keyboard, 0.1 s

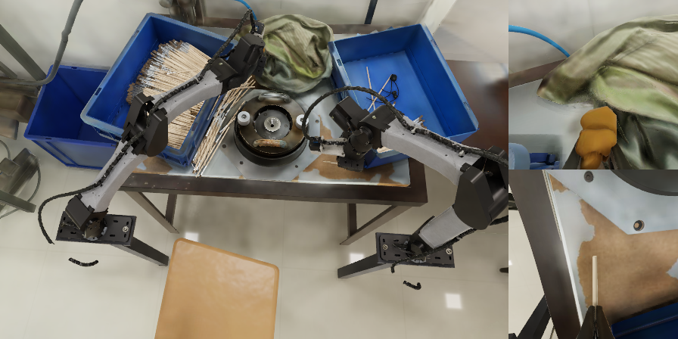R 257 924 375, -10 99 2, 20 0 98, 3. L 14 906 736, 25 53 81, 93 8 -35, 22. Camera 992, 1 93 36, 100 -1 0

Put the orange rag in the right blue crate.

R> x3 L> x4
